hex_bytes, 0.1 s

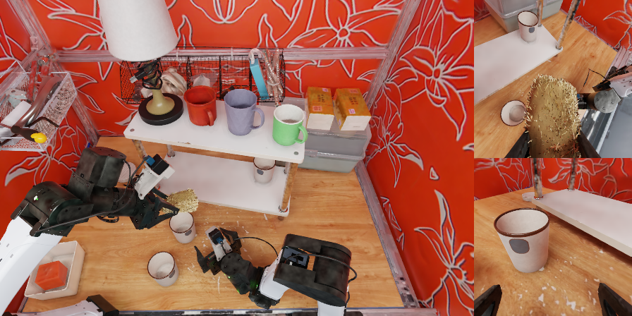R -90 810 349, -59 25 77, 79 -2 62, 92. L -162 555 325, 66 67 33, 59 -21 -78, 41. Camera 882, -1 76 64, 100 1 0

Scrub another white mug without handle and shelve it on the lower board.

7F17DD82484C7F17F504A800800800800800800ABC
